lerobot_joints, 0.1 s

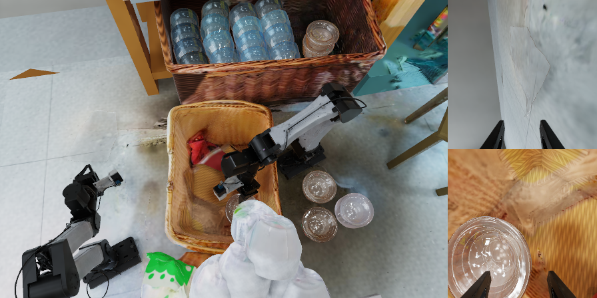R joints 88 78 51 -37 -15 -4, -32 -84 121, -25 44 -86, 97 13 -21, 61. L joints -12 70 6 41 0 90, 308 335 89, 90 -19 -40, -39 8 -92, 40. Camera -210 61 1079, 33 -18 -92, -48 -88 0
{"right_j1.pos": 87.6, "right_j2.pos": 77.7, "right_j3.pos": 50.6, "right_j4.pos": -36.7, "right_j5.pos": -15.1, "right_j6.pos": -3.5, "right_grip.pos": 64, "left_j1.pos": -11.9, "left_j2.pos": 70.3, "left_j3.pos": 6.2, "left_j4.pos": 40.6, "left_j5.pos": 0.1, "left_j6.pos": 89.8, "left_grip.pos": 42}

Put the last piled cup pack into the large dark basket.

{"right_j1.pos": 89.0, "right_j2.pos": 87.4, "right_j3.pos": 53.8, "right_j4.pos": -36.4, "right_j5.pos": -14.8, "right_j6.pos": -3.6, "right_grip.pos": 65, "left_j1.pos": -11.9, "left_j2.pos": 70.3, "left_j3.pos": 6.2, "left_j4.pos": 40.6, "left_j5.pos": 0.1, "left_j6.pos": 89.8, "left_grip.pos": 42}
